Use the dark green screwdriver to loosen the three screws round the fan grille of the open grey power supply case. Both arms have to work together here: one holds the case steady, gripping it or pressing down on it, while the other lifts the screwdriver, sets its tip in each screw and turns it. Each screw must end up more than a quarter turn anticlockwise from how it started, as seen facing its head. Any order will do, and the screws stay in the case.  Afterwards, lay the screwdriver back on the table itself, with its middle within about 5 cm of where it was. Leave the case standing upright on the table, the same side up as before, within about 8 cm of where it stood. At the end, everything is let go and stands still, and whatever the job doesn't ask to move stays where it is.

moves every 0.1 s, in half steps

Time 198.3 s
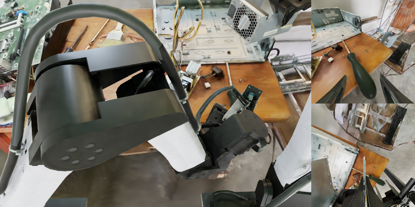C556 R578593372519598510544500410003 L560632331552540576582501443069

L500526500
L500518500
L500508500
L500504500
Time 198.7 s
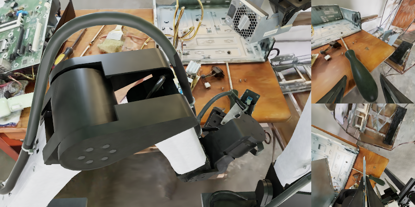C556 R578593372519598510544500410003 L560635331551540576582502444069

hold
hold
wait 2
L492508497499500503487
L487516496498504505487
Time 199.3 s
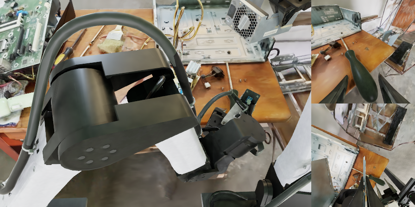C556 R578593372519598510544500410003 L560635331551540576583501444060

L482516496498508505484
L479518498496514506490
L470522498496520509489
L465518502497526508493
